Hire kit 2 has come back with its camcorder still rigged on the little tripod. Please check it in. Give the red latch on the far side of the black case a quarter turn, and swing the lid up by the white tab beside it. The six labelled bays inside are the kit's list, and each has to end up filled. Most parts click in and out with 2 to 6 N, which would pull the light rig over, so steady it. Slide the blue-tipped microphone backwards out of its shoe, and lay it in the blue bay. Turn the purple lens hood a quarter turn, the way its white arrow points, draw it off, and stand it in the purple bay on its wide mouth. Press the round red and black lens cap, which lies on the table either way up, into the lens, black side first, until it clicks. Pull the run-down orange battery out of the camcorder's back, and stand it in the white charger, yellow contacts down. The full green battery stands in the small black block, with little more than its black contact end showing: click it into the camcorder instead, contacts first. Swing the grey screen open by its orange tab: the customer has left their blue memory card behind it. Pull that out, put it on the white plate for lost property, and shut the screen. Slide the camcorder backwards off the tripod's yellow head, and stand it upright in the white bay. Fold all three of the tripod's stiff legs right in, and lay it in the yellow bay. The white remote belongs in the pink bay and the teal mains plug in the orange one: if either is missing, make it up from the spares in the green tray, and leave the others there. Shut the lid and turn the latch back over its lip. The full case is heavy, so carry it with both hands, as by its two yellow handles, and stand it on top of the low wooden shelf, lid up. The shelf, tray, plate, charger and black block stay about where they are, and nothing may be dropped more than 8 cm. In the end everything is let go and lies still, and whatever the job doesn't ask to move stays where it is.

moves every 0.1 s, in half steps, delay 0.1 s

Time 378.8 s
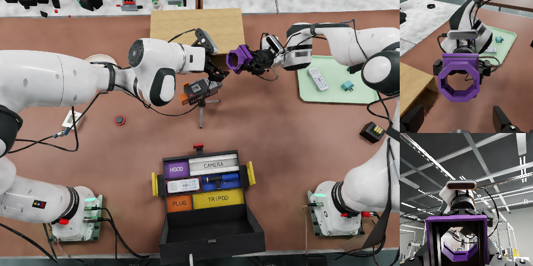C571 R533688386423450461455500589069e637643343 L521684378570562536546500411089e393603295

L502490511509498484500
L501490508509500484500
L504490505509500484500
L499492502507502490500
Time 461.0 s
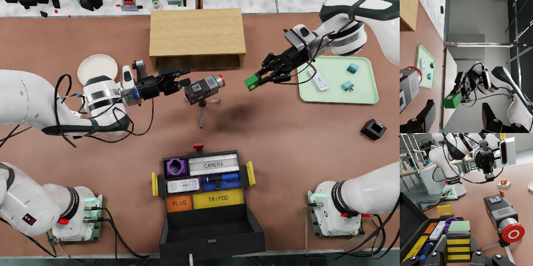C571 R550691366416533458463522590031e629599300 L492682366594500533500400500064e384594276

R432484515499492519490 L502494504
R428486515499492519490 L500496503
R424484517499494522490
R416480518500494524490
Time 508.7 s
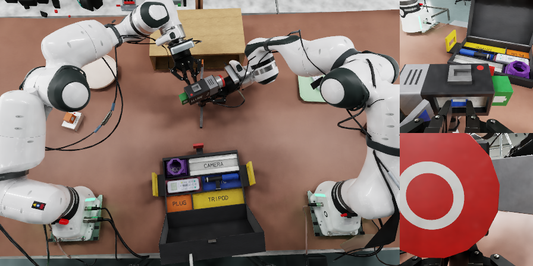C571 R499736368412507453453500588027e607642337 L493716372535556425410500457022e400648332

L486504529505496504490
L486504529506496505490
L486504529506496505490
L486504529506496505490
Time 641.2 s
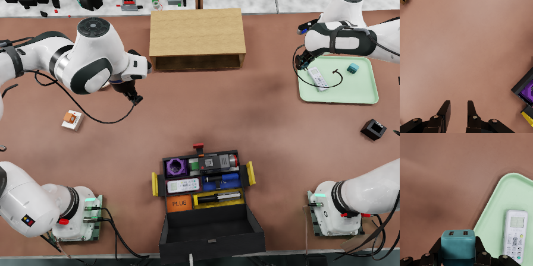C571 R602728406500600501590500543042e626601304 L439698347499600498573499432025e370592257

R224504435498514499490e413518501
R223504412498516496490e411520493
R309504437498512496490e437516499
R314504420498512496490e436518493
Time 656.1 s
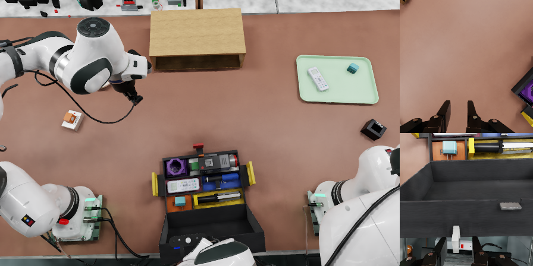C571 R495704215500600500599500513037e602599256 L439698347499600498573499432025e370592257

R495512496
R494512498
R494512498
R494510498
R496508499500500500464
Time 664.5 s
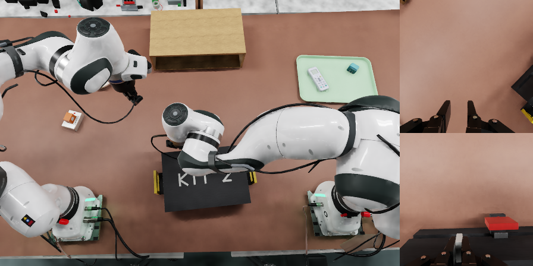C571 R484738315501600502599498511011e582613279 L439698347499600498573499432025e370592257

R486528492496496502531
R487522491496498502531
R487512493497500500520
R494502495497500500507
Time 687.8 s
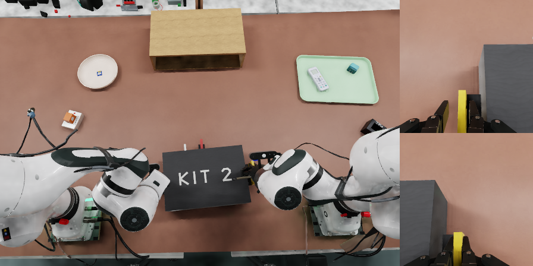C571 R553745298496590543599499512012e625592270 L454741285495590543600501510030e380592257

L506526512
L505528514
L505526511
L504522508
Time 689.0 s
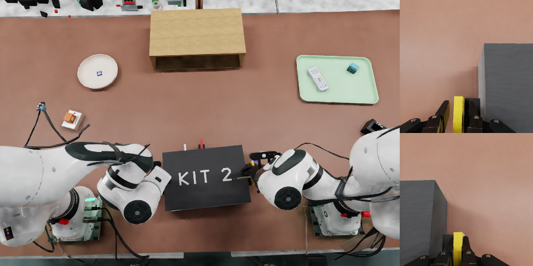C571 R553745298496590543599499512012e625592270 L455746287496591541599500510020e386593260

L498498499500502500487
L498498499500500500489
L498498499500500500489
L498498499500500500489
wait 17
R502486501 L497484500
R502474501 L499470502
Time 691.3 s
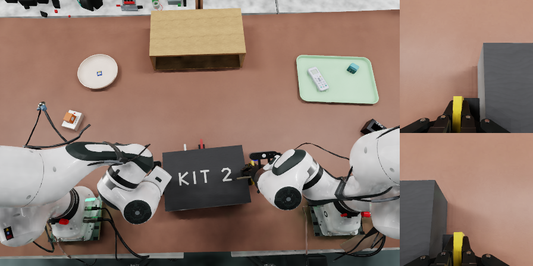C571 R553745298496590542599499512012e625592269 L455746287496591541599500510011e386593260

R501456516 L497454518
R500440534 L494436535
R495428568502502504490 L492430566
R490422596505502506490 L486428591508500499490
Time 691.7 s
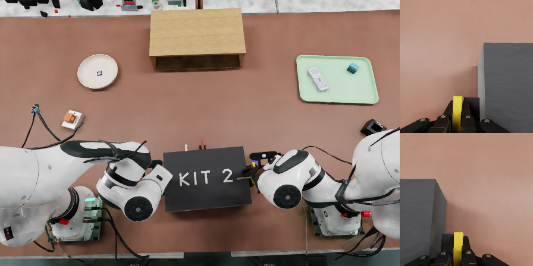C571 R554744297498592539599498511012e628592269 L456743288496592538600501509011e383592260

R485420613508502506490 L483428606508500499490
R485430600509502504490 L483440592508500499490
R482430603509502504490 L481444595507498500490
R482430610509502504490 L479446598507498500490
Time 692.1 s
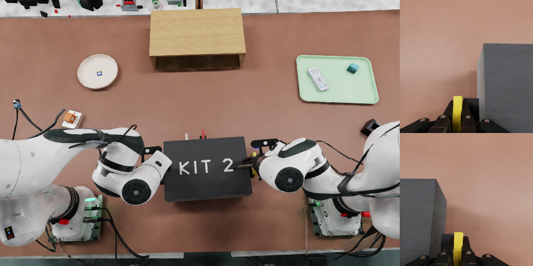C571 R554739306497592538599499511012e633591270 L456737298497592538600500508011e377592259

R481428622510502503490 L479444608507498500490
R482432610510502503490 L480450596507498500490
R483430616510502503490 L481448602507498500490
R484428619510504503490 L480446606507498500490
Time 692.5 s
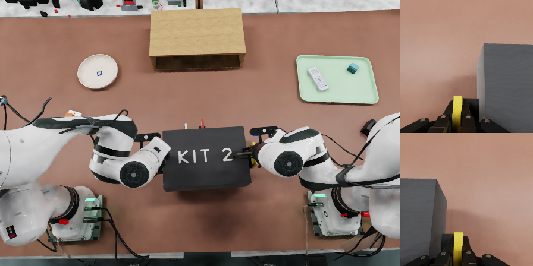C571 R553735315497593538599499511012e635591271 L455733308497592538600500507011e375592260

R485424627510504503490 L482442618507500500490
R486428616510504503490 L482446603507498500490
R485426620510504503490 L482444608508498499490
R484424624510502503490 L482444608508498499490
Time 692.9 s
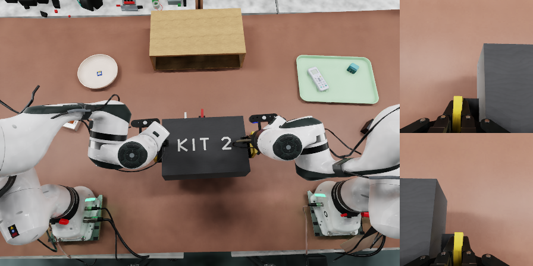C571 R553731326497593538600499510012e636591272 L454729321497593538600500506011e373592261

R483422633510504503490 L482440618509498501490
R486426623512504501490 L481444605509498501490
R485426627512504501490 L481444609509498501490
R484426632512504501490 L481446612507498500490
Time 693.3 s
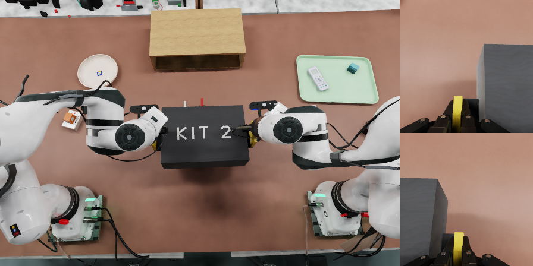C571 R552726336496593537600500510012e636592274 L454724332498592539600500505011e372592262

R484424642510504500490 L480444621506498502490
R486434625511504498490 L482452600506496502490
R488442609511504498490 L485462583505496504490
R490442613512504497490 L485464586503496502490
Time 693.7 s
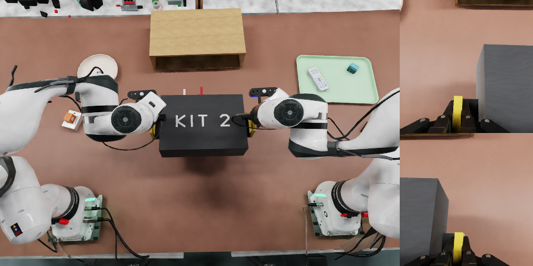C571 R551722345495593537600501509012e636592275 L453719341499592540600499504011e372592263

R492438625511506498490 L488460599
R490430643512506497490 L487452621
R491434632512506497490 L487458607505496504490
R493438616512504497490 L489464591505494504490
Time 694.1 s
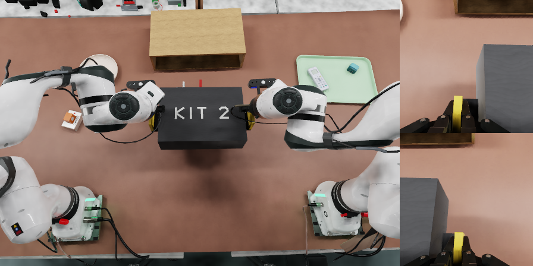C571 R550720352495593537600502509012e634592276 L452716349500592540600499503011e373592264

R494438619512504497490 L489464591503494502490
R494434629511506495490 L490458603
R492424645511506495490 L487450624
R493428633512506497490 L488454609506496502490
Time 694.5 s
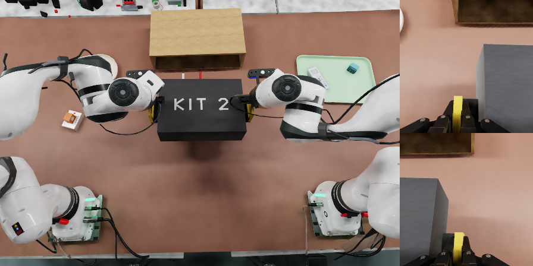C571 R549717360495593537600502509012e632592277 L451714357500592539600499503011e374592267

R494436619512504497490 L488460592506496502490
R494438619512504497490 L488462595505496504490
R494436631510506497490 L488460605
R494428649511506498490 L488454627
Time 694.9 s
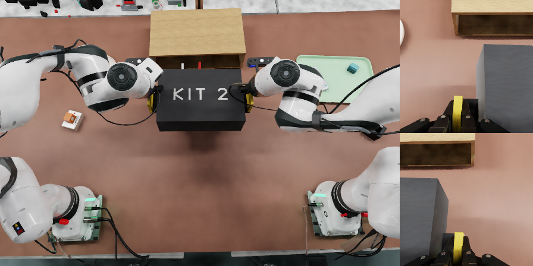C571 R549714368496593537600501508012e629593279 L450711366500592540600499503011e377592269

R493432636512506497490 L488456612504496501490
R495436620512504497490 L491462595506496502490
R496438623512504497490 L490466596504496501490
R495438634511504495490 L489464608503496502490
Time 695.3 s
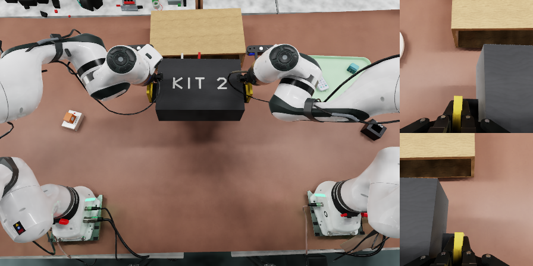C571 R548711378496593538600502507012e625593282 L450708376500592540600499502011e380593273

R495432651511504495490 L489460628
R494436639512504497490 L489462615506496502490
R494440621512504497490 L490466596506496502490
R496444623512504497490 L490470599506496502490
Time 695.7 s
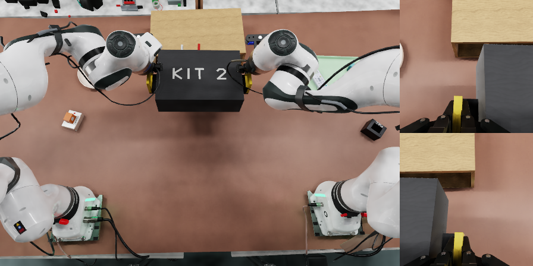C571 R548709388496593537600501507012e620595284 L449706386500592539600499502011e383594276

R495444634511504498490 L489472611
R495442654511504498490 L490468631
R496442640512504497490 L490470616506496502490
R497444621512504497490 L490472596506496502490
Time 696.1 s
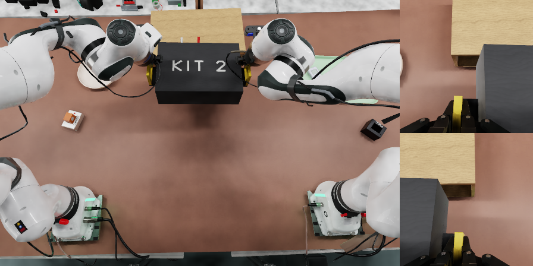C571 R547708397496593537600502507012e615597287 L449705395500592539600499502011e387596280

R496450623511504495490 L490476599503496502490
R494450631510504497490 L488476609
R492450652510504497490 L488476629
R492450637511502498490 L487476614506496502490
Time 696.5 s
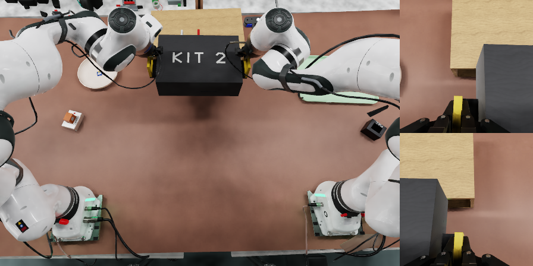C571 R547708405497593538600501506012e610599291 L449704404500592539600499502011e391598285

R494452619511502498490 L488478595506496502490
R494456619510502497490 L488482595506496502490
R494456629508502499490 L489482608
R492454647508502499490 L488480627
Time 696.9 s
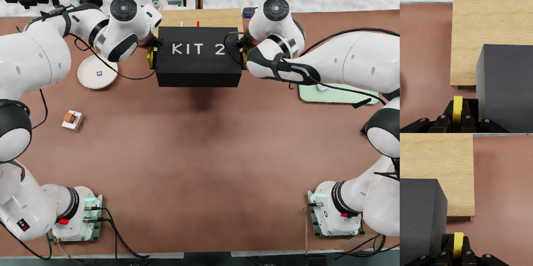C571 R547708415497592538600501506012e605603296 L448704413500592540600499502011e395601291

R493454633510502497490 L488480612
R494454614510502497490 L489480593
R495458617510502497490 L490484596
R494458629508502499490 L489482608
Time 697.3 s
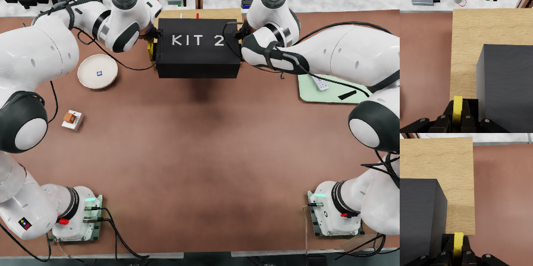C571 R546708426498592539600500506012e601608302 L448704424500591540600499502011e398605297

R494456646508502499490 L489482625
R495456637510502500490 L490482616
R495458644510502500490 L490484623
R495460647510502500490 L490488626
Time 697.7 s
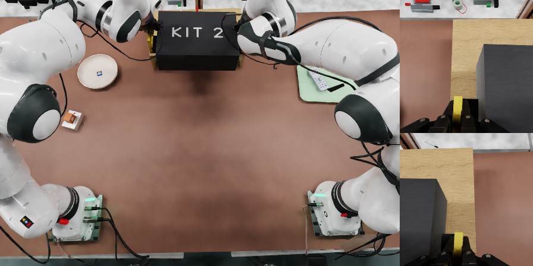C571 R545707436498592538600500506012e598614308 L447704434499592540600500502011e401610303

R493460653508500499490 L489488632
R496458635508500499490 L491486615
R495462637510502500490 L490490616
R496468635510502500490 L492494617
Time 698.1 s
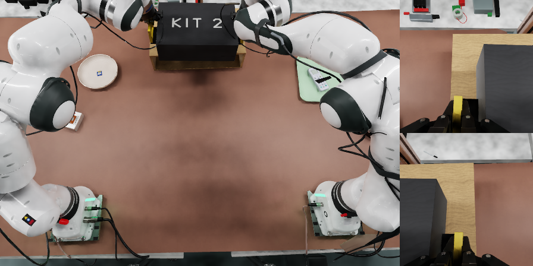C571 R545707448498592538600500506012e596622316 L446704446499592540600500503011e403618311

R497466614510502500490 L493494596
R498472602510500500490 L494500584
R500478589510500500490 L494508570
R501486577510500500490 L495514558
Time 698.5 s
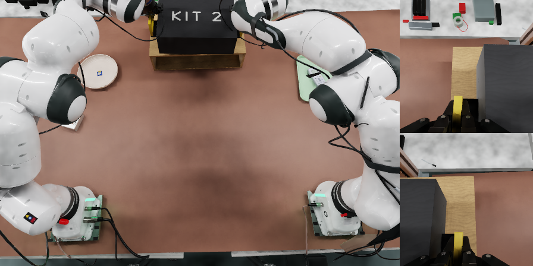C571 R544709457498592538600500505012e595632323 L446705455499592540600500503011e404625318

R501490570509500501490 L496518554
R502488563509500501490 L496516546
R502484556509500501490 L498512540
R503480551510500500490 L497508535
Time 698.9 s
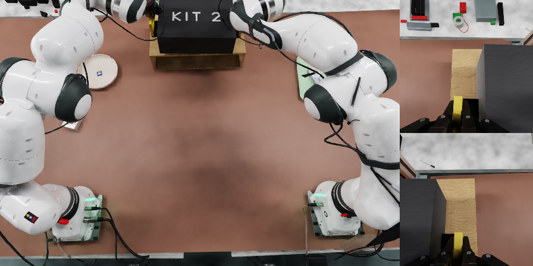C571 R544714461498592538600500505012e594637327 L445710459498592540600501504011e405630321

R503478547510500500490 L499506532
R503478547510500500490 L498504530
R504484545510500500490 L499508529
R504490545510500500490 L499514529
R504496545510500500490 L499520529
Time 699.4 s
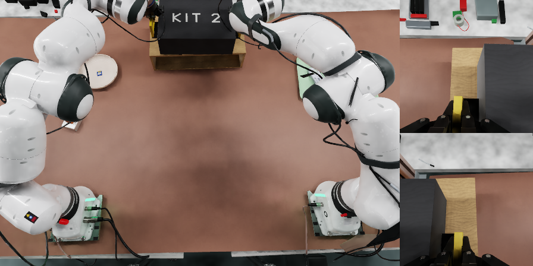C571 R544715461499592538600499505012e594638327 L445712459498592539600501504011e405631321

R504494545510500500490 L500518527
R503498544510500500490 L500518527
R506504543509500501490 L500518524
R506504543509500501490 L501516526
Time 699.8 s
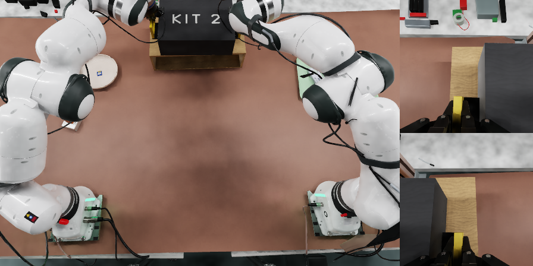C571 R544715461499593538600499505012e594638327 L445713459498592539600501504011e405632322

R506504543509500501490 L501514526
R506504543509500501490 L501512526
R506504543509500501490 L502510524
R506504543509500501490 L502510524
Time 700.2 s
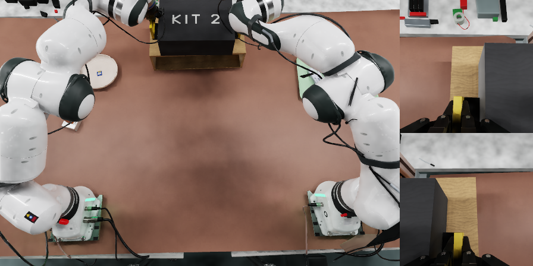C571 R543715461498592538600500505012e594639328 L445714459498592540600501504011e405632322

R507504542510500500490 L502508521
R506504539510500500490 L502506518
R505504533508500499490 L501506513
R500500500500500500490 L500500500
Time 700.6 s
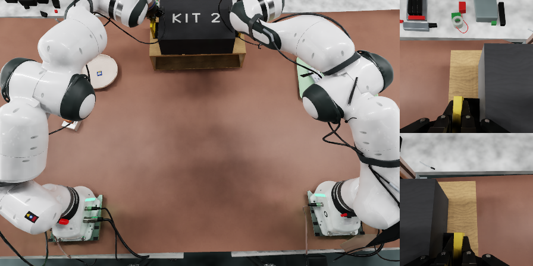C571 R544715463497592539600501505012e595640328 L445715461499591542600500503011e405633323

L500500500
hold
hold
R500500500500500500518 L500500497500500500518
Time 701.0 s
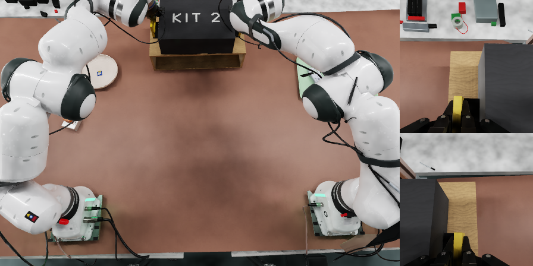C571 R544715463497592539600501505012e595640329 L445715462499591542600500503011e405634323

R500500500500500500518 L500500497500500500518
R500500500500500500518 L500500497500500500518
R498498499500500500509 L496508492497500500507
R495492496 L492516487
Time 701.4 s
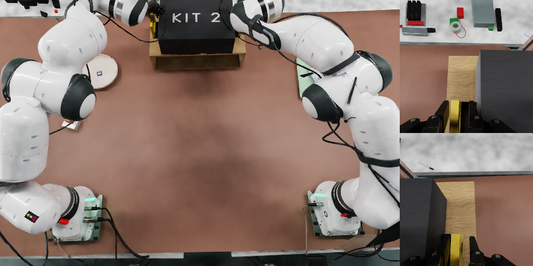C571 R545716464498592539600500505029e595640329 L446713463500590544600499503029e405634323

R492490494 L492518487
R492488494 L492516487
R492490494 L493512490
R492490494 L494508491
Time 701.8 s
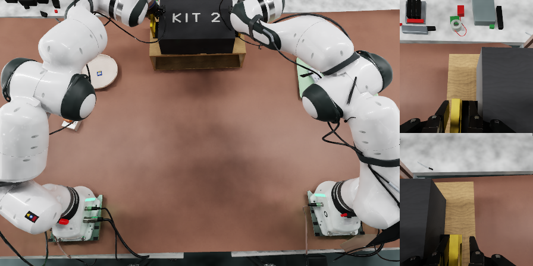C571 R545716464498592540600500505029e595640329 L446714462499590543600499503029e405634323

R495490494 L497502493
R497492493 L499500494
R501482488 L498486489
R506470485 L500472483
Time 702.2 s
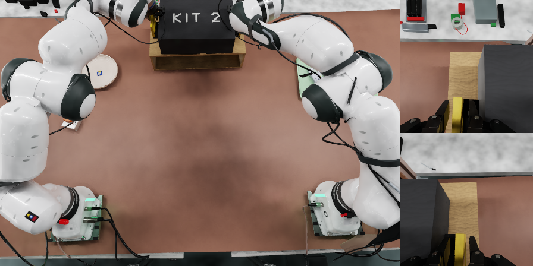C571 R543715464497592540600501506029e595640329 L446715462499591542600499503029e405634323

R510460480 L500458476
R510452473 L499448470
R512450467 L499442467
R512452462 L498442464
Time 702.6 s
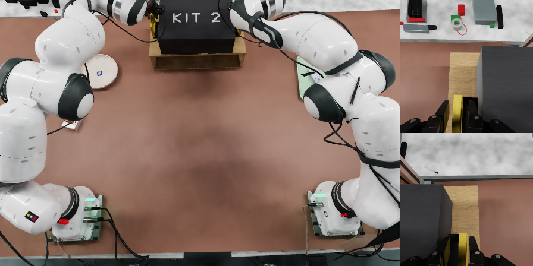C571 R543710463496591541600502506029e595637327 L446711461500591542600499503029e405631322

R514440453 L499428457
R522430449496502495500 L499416450
R527418445496502495500 L497404446
R532412442496504495500 L494398444
